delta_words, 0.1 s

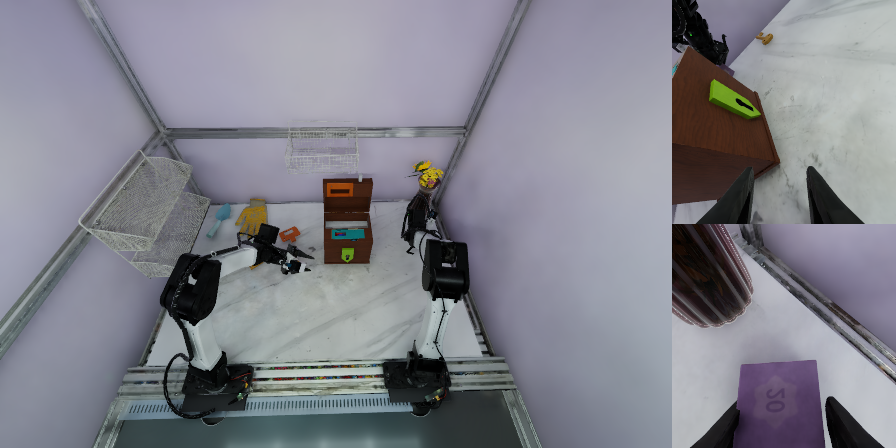R 370 854 618, 47 71 52, 75 -1 -66, 60. L -98 800 454, 89 46 0, -29 57 -77, 39. Camera 904, 0 78 63, 100 0 0

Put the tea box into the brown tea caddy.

R left 14 up 57 near 9 ccw 2 close 5 L right 0 open 1
